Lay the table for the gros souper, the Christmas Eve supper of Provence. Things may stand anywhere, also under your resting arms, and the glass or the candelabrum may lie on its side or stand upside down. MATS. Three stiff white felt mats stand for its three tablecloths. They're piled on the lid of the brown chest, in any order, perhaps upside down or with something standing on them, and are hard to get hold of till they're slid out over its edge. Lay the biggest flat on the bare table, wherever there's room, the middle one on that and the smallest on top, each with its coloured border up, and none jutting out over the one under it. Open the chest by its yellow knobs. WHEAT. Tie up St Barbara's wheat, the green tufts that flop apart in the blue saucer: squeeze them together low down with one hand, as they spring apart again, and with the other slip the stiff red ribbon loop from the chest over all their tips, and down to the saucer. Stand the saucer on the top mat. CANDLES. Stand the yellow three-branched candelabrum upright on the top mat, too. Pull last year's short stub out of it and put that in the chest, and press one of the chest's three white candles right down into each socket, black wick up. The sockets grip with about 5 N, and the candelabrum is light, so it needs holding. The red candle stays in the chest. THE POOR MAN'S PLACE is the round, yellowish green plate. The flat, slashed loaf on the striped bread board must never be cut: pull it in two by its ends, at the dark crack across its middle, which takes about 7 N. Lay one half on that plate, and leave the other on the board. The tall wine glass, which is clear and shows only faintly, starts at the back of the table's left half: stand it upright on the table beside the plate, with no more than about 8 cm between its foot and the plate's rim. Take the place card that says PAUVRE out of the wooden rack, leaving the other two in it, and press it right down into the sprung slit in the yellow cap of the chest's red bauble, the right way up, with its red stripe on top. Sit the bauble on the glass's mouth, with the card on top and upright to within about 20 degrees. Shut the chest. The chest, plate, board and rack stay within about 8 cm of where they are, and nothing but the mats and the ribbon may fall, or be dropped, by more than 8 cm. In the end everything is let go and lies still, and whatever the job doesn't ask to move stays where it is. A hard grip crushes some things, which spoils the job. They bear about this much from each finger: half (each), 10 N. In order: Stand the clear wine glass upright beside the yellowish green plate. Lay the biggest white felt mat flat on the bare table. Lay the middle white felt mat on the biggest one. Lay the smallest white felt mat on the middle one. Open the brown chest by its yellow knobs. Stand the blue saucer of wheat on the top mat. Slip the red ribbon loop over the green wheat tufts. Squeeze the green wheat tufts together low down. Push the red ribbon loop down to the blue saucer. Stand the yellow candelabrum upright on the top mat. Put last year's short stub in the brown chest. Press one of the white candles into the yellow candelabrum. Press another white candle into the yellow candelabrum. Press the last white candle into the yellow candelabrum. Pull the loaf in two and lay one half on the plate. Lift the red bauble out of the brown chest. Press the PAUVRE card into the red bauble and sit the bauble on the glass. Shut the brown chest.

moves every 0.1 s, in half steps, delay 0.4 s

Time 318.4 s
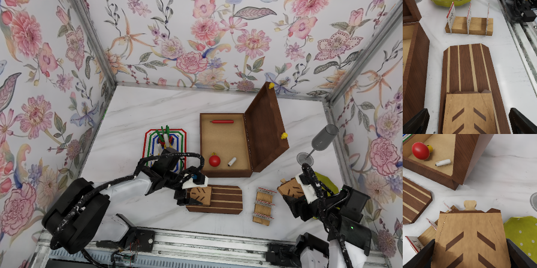C557 R577690315468565569590497544072 L500706320582556489485501401089

R576494535520518494500 L504486504
R573516529516516497500 L504488502
R569530526514514499500 L502494500
R562530522514510499500
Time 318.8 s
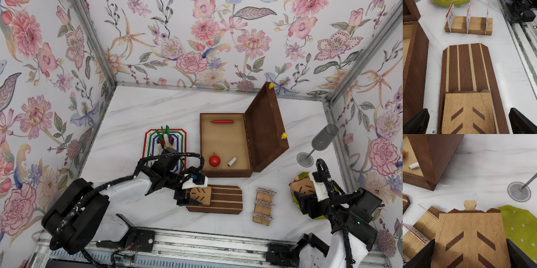C557 R589691318480564574596496529072 L500706320582556489485501401089

R552538519514508499500
R544540516512506501500
R535542515510504501500
R528522516510502499500
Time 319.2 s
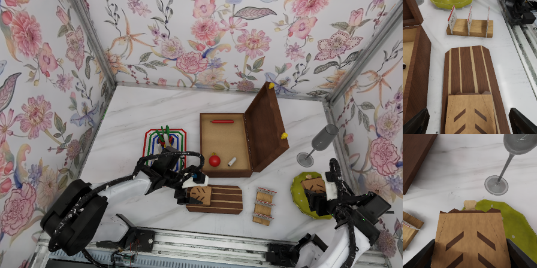C557 R601696320490563577599497516072 L500705320582556489485502401089

R524514516514498497500
R522512516514498495500
R517514514514498497500
R511514515512498497500
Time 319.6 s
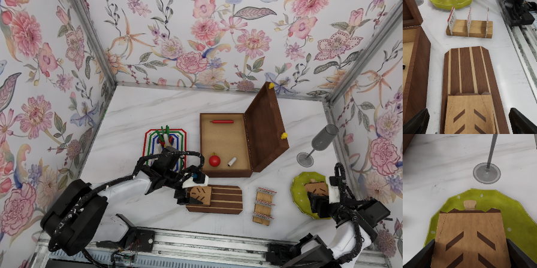C557 R607705320493563578600500509072 L501704320582555489485502401089

R511506515512498497500
R511500513512498497500
R509498513510496497500
R505502512510496499500
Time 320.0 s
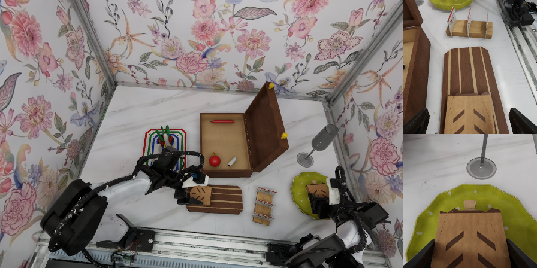C557 R610711320494562578600500507072 L501704320583555488485501401089

R501506510508496499500
R499504508508496499500
R501496510508496499500
R501492510508496499500
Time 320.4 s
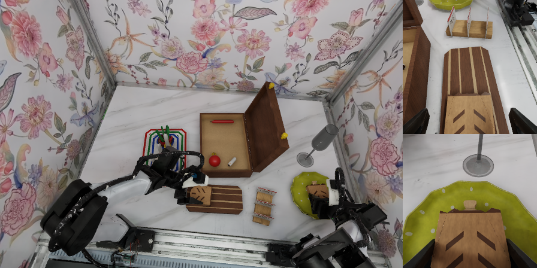C557 R612714321495561579600499507072 L501704320583555488485501401089

R499492508508496499500
R497492508508496501500
R497492506508496501500
R497494506506496501500
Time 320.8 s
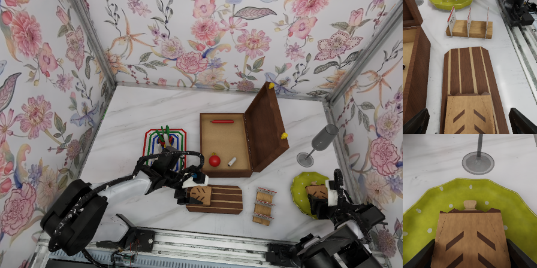C557 R612716321495561579600499507072 L501704320583555488485501401089

R496494504
R496498502
hold
hold
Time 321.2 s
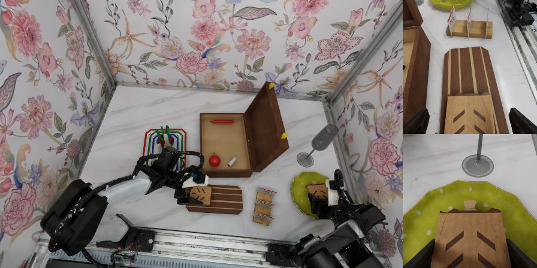C557 R612715322495559581600498507072 L501704320583555488485501401089

hold
hold
R500506500
R500512498
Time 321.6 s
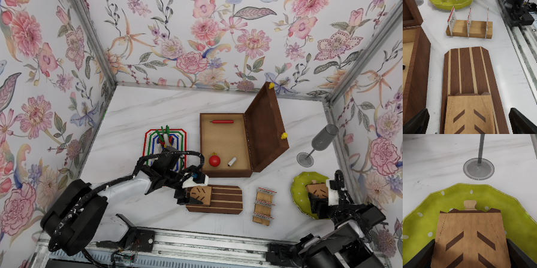C557 R612715322494558582600498508072 L501704320583555488485501401089

R500518498500502502500
R500518500
R502516500
R506508501
R506506501504500500500
R506508501
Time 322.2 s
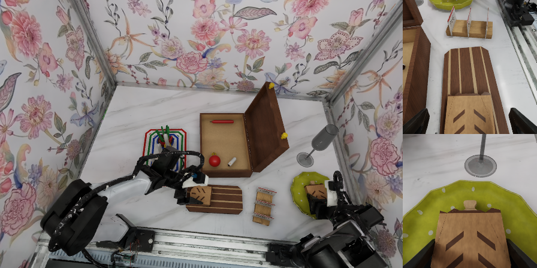C557 R611717322493558581600500509072 L501704320583555488485501401089

R504506502
hold
R504498502
hold
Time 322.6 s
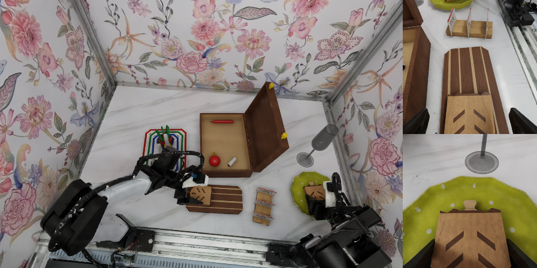C557 R611719322493558582600500509072 L501704320583555488485501401089

hold
hold
hold
R500500500500502500514 L503494506497492506500
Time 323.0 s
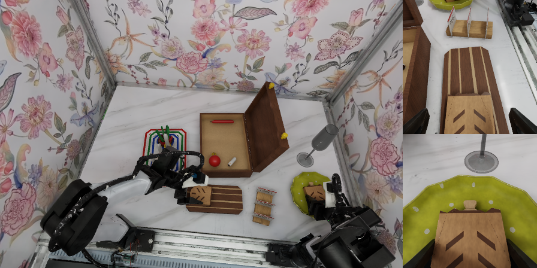C557 R611720322493557582600500509072 L501704320583555488485501401089

L505490514491486511500
R500500500500500500513 L506484522486474517500
R502498500500500500505 L506484526482464524500
R493494495497500506500 L504490524476458528495
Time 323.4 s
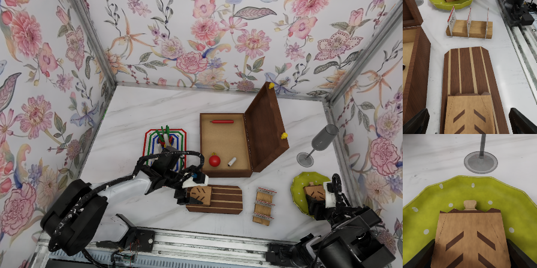C557 R612720322493557582600499509072 L501704320583555488485501401089

R483492490493500511500 L502490526475454530495
R481468486493498513500 L499494530475452532495
R483446486495496511500 L499500530475450532500
R483430486496490502500 L497510528473450535495
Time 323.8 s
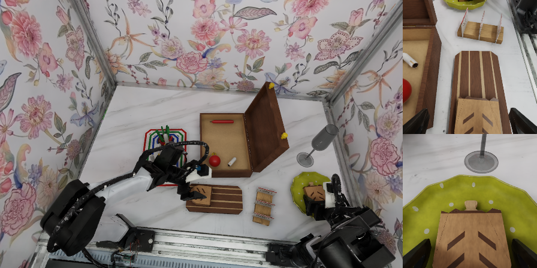C557 R611720322493557582600500509089 L503700324581559494496495400088

R474428482496482500500 L495520529471450537500
R458446478494468499495 L493524529471450537495
R449462475492458497495 L493522529473450537500
R441478473490450497495 L490520527475450536500
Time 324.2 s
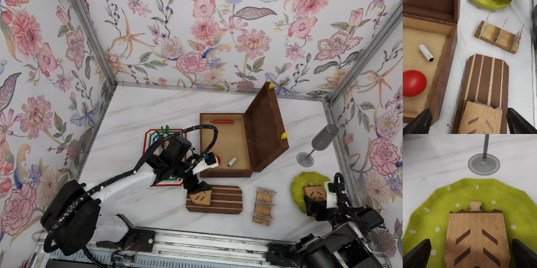C557 R610715320492557582600502509089 L506696330574567504518486403082

R439486473490448497495 L490520525475450536500
R440490475490446497495 L490520525475450536495
R442490477490446497495 L488520523475450536495
R444492479489444495495 L486518521475452536495
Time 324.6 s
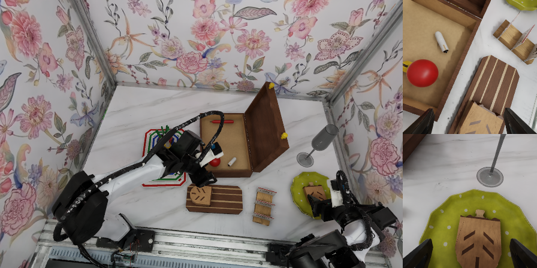C557 R607705318484559579597496522085 L508696336563577509541478411077

R446494479488444495495 L484518520475452536500
R446500477486446495495 L484516518475452538495
R444502477486446495495 L483516516475452538500
R440504475484446495495 L483518514476452540495
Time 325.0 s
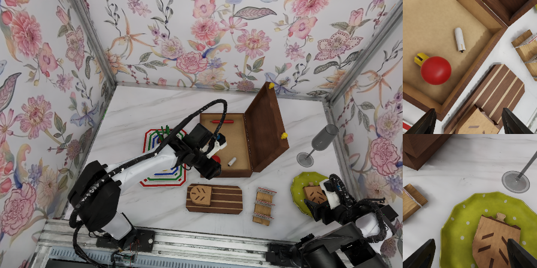C557 R601704316467562571589496545078 L510696341550586512562475426072

R439506473484446497495 L479520512476452540500
R435506472484448497495 L477524508474454541500
R431508468484450497495 L474526506474454543500
R431506466486454497495 L474528502476458540495
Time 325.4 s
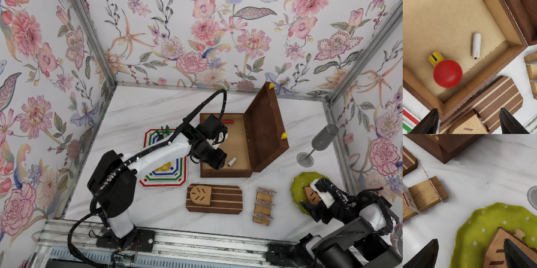C557 R594704315452565559574494567071 L512696348537592512579475444067

R437506466486462497495 L470528499477462538495
R445506465486468499495 L467526491479468536500
R455508464484476499495 L467522489485476532500
R461510463482482502495 L469520489485478530500
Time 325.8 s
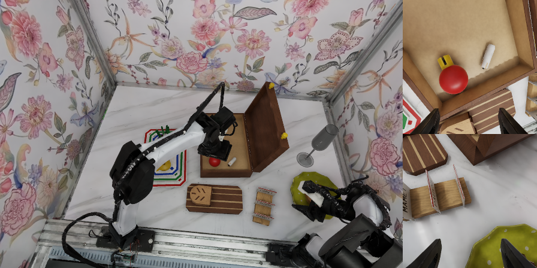C557 R585705314441567545556494583065 L514697352525596508590479463065

R467510465482484502495 L469520491487480529500
R469508467484486499495 L471522493487480529500
R471508469484488499495 L471524491487482529500
R475508468484490499495 L469522489486484527500
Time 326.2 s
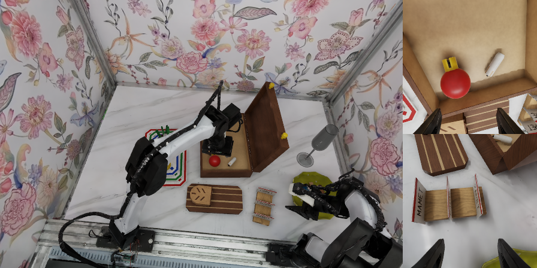C557 R577706313436569533538492592058 L515699355515599503597486480061

R481508472484492499495 L469522491486482527500
R485508473484494499495 L467520493487480529500
R488508475484496499495 L467520493488484527500
R490508475484498499495 L463518489490490525500
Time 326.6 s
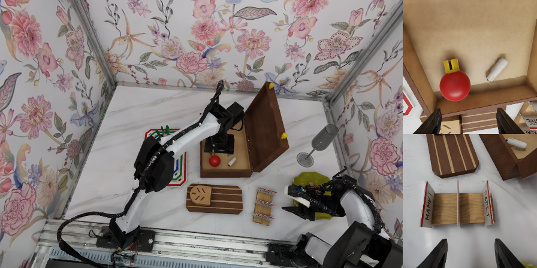C557 R574706312434570528532493594052 L516700357511599500599489488061

R494508476486498499495 L458514484492494523500
R494506476486498499495 L463510485494496521500
R494506476486498499495 L465510489496496518500
R494506476486498499495 L465510489496498518500
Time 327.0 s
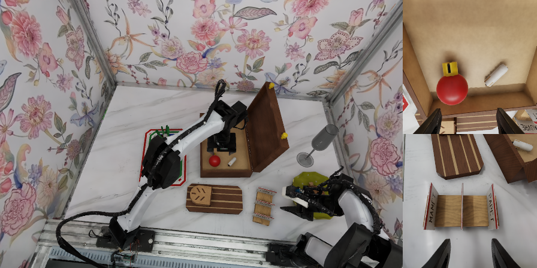C557 R572707311433570525529493595044 L517702358507600496600493496061

R494504478486498501495 L471510491495498516500
R494502482488500503495 L477510492495498512500
R495502488492500503495 L485510493497500508500
R495500492496500502495 L494506497
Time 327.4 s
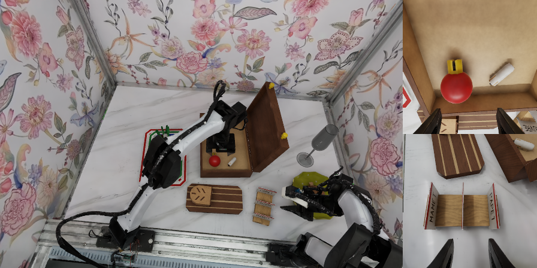C557 R572707311434571524529494596037 L516702357504600495600496498061

R498500496498500502495 L498504498
R498500498498500500495
R500500502500500500495 L500504498
hold
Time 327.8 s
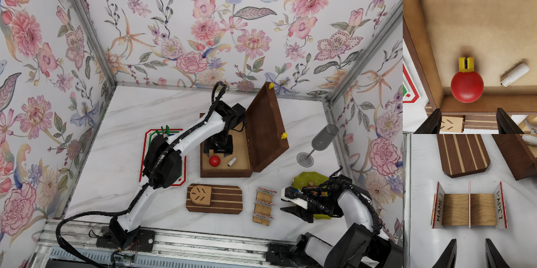C557 R571707308433571521528498596030 L513703356498600494600502499061

hold
hold
hold
hold
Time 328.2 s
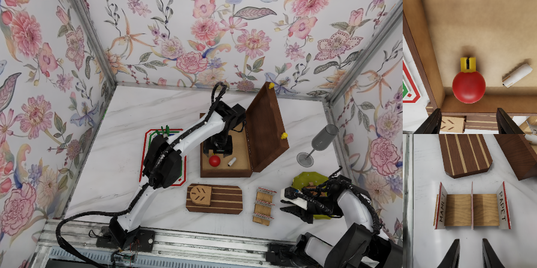C557 R571707308433571520528500596024 L512703356497600493600503499061

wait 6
R494508505 L500514500
R485516507 L500530498
R477526508 L500542498
R475526508500502502500 L504534502
R479522514 L509522507505500493500
R487512515504506502500 L511506509507500493500
R487508515504504504500 L511500509507500493500
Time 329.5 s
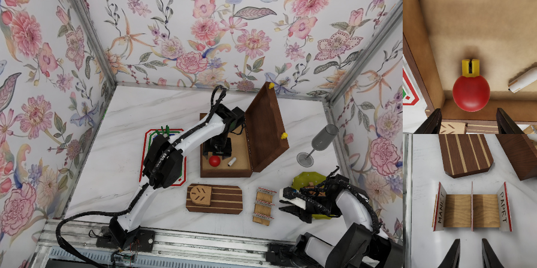C557 R570708308433572519528500596023 L511707356496600492600504499061

R485506515504504504500 L509500505505500493500
R483508512504502504500 L506502501504500496500
R483510510504504504500 L506500501504500496500
R487506511504504504500 L508496503506500495500
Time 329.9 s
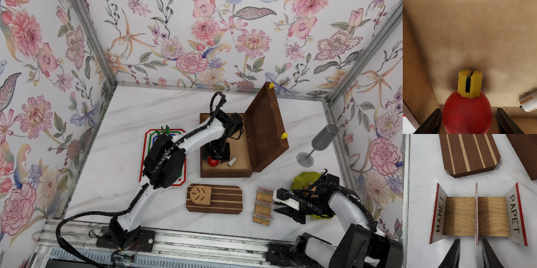C557 R567713308434573517527502596023 L511715355495599491600505499061

R487504511507504505500 L506496501504500496500
R485504513507502505500 L506496501
R487502509507502505500 L506492501
R491498509506502503500 L506490501
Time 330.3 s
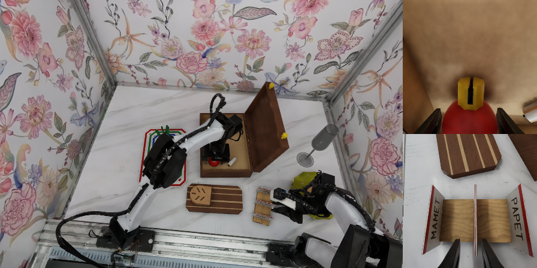C557 R565715309434573517527503596023 L511717355495599491600505499061

R495494509504502504500 L506488499
R495494507506500503500 L504486500
R495494507505500506500 L504486500
R495494507507500505500 L504486500
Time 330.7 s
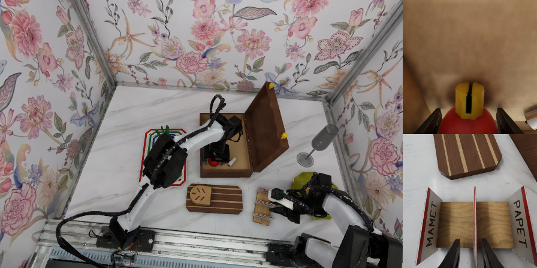C557 R564717309434573517528502596023 L511719355495600492600505499060

R494494505504500504500 L504486500
R496496502 L504486500
L504486500
L504486500
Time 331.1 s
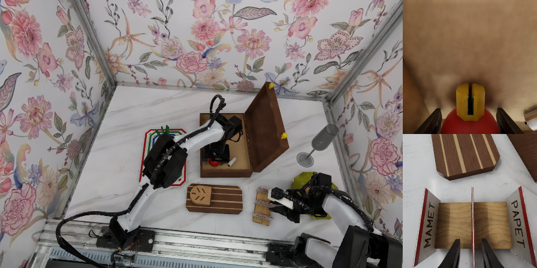C557 R564717310434573518529502596023 L511719355496600492600504499060

L502488500
L502490500
L500494500
hold
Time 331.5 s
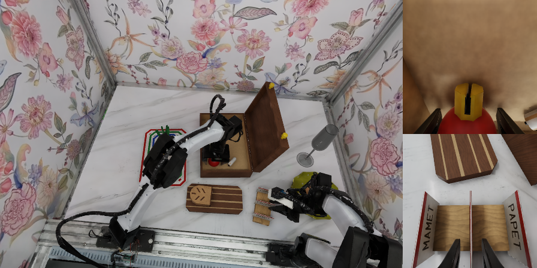C557 R563716310433572520529500596023 L511719355496600492600504499060

hold
hold
hold
hold
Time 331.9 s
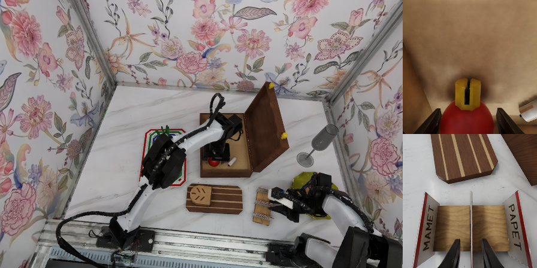C557 R563716310433572520529501596023 L511717356497600493600503499060

hold
hold
hold
R500500500500500500488 L500502500500500500488
R500500500500500500488 L500502500500500500488
R500500500500500500494 L500502500500500500493
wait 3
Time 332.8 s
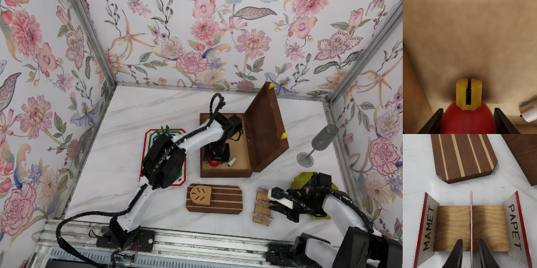C557 R563716310433572520529501596015 L511717356497600493600503499052

R500500500500500500488 L500502500500500500490
R500500500500500500488 L500502500500500500490
L500502500500500500491
hold
hold
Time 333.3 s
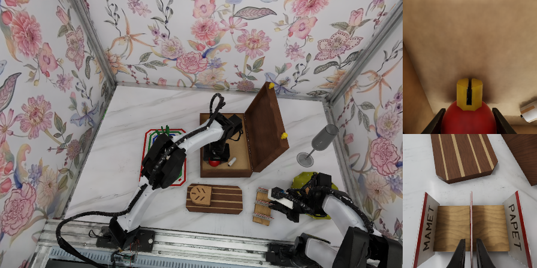C557 R563716310433572520529501596007 L511717356497600493600503499050

hold
R497492492496500500500 L500492500
R497486488492500503500 L500484500
R495466486492500503500 L504460500502502498490
R495450486490500505500 L506438497504506496490
R496430496496502504500 L514418497509514489490
R496424502501502506500 L519404492512524483490
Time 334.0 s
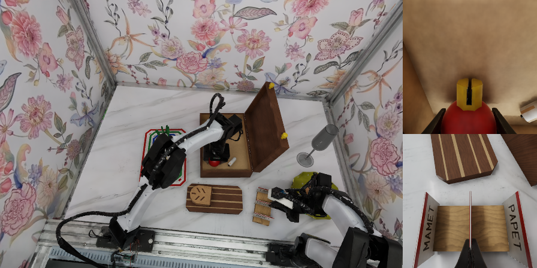C557 R563716310433572520529500596001 L511717356497600493600503499049

R495422509505504508500 L527400487518534478490
R495422512505504510500 L533402485520542474490
R495422514507506511500 L535414485522546472490
R495422516509506511500 L535424487522546472490
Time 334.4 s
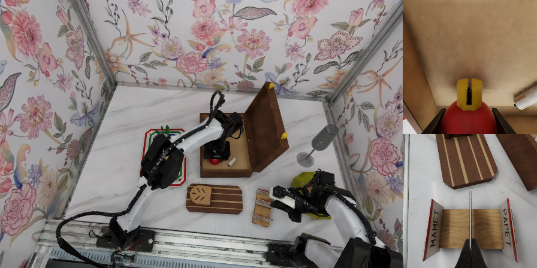C557 R563709309433571519529501596001 L512712356499600495600501498049

R495420516509506511500 L537432489523548470490
R498418518511506511500 L541432492525548470490
R498418518511508513500 L545430492527550467490
R497418516511508513500 L548428494529550465490
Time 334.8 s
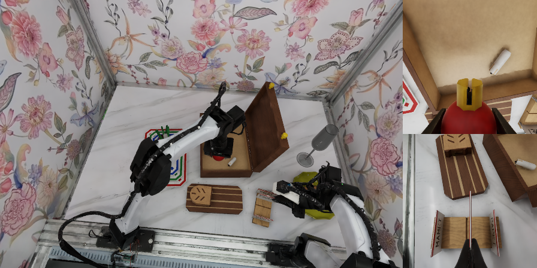C557 R562700311431569522529498596001 L515699354509600502598492483049

R495418514513508513500 L547430492529550465490
R495416516513508513500 L547432492529550463490
R495416514513508515500 L550430493529550463490
R497416516513506515500 L550430493529550461490
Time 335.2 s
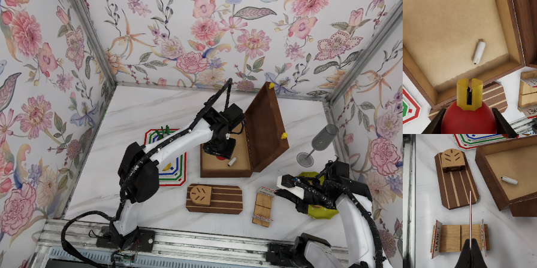C557 R561690314429565528531494595001 L518691350521597507591483463049

R497416514513506515500 L552426493531550461490
R495414514513506515500 L551424491530552459490
R495414514513506515500 L551420491532552459490
R495414514513506515500 L551418491532552459490
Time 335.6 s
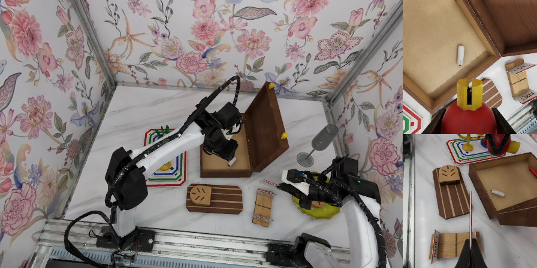C557 R561678316427558535535489593001 L521682347538592511577475441049

R497414514513506515500 L549414489532550457490
R497414514511506515500 L549412489532550457490
R497414516511506515500 L549410487532552457490
R497414516510506517500 L547408490534552455490
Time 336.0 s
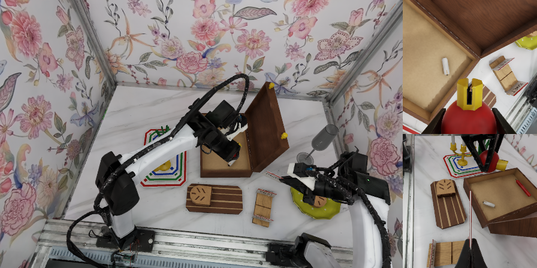C557 R560669318424553539537486592001 L525676345551586509561472426049

R497416516510506517500 L545408492534550455490
R497418516508504517500 L541402492536550453490
R497418516505504516500 L539400492536550453490
R497416516505504516500 L539398490536550451490
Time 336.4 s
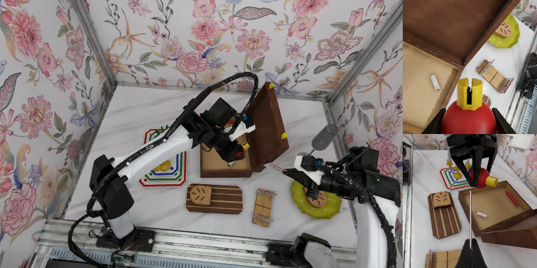C557 R559656319422545544541482590001 L530668341565576503537472412049

R497416512505504516500 L539396490536550451490
R497416510508504517500 L539396490537550448490
R497416506508502517500 L539400490537552448490
R496418502508502517500 L537412491536552451490
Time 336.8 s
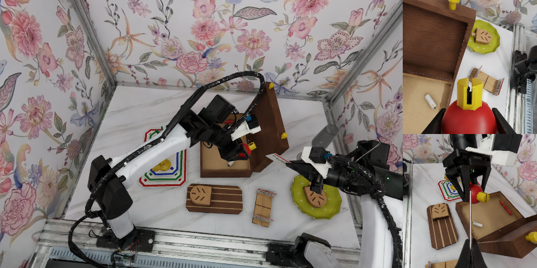C557 R558645321420539547544483588001 L534662338575566494514476404049

R496420498508502517500 L535422491536552451490
R495424492508502517500 L535436493534552453490
R491434495507502515500 L532446493532550455490
R488442499507502513500 L530446493532548455490
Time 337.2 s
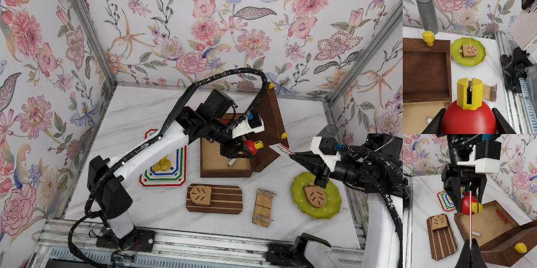C557 R558636322419533549546484587001 L537654336582555486494484402049

R481460510509502507500 L524450494528542459490
R475472514508502503500 L520454496525534464490
R482484520508504501500 L516462501519526470490
R495488531508508499500 L512470503514520477490
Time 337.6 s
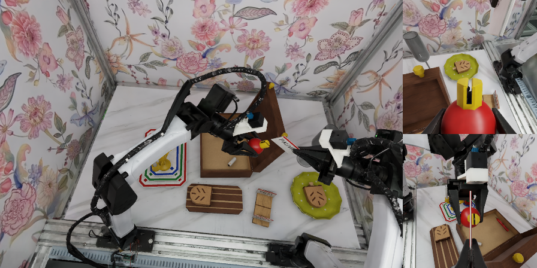C557 R557627321417526549548488587001 L540647333586544473471497404049

R499492538508510497500 L511474507512514481490
R499496536508510495500 L511478509508512483490
R501494530510510495500 L509482509507510485490
R502494526510510495500 L509482509507508487490
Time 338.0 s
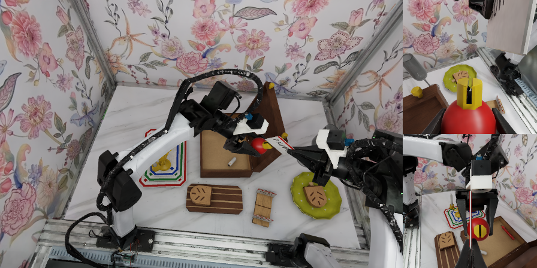C557 R551624319414521547546489588001 L542643331586536463457509410049

R502494526512510495500 L507488507505506489490
R502494522512508495500 L506488503505504491490
R504492522512510495500 L504492502503502494490
R508488519512510495500 L502494502
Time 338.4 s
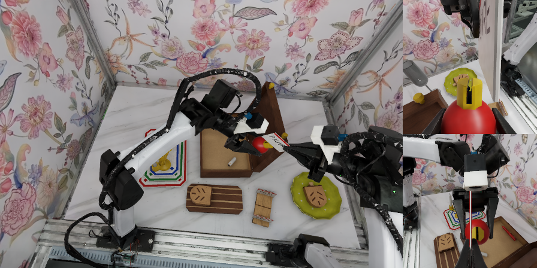C557 R550625322414521547546491588001 L542641331586533460454513412049

R508488517512508495500
R508488517512508495500
R508488517512508495500
R507490515512506495500
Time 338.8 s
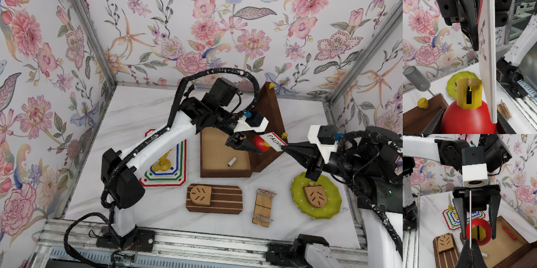C557 R549626323415521548547492588001 L543640332586531459453516413049

R505492510508504497500
R502494504
R502496502
hold
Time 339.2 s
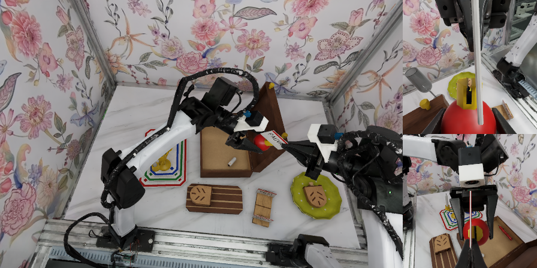C557 R549625324416521550549489587001 L543639332586530459453517413049

hold
hold
R502498496
R505500493
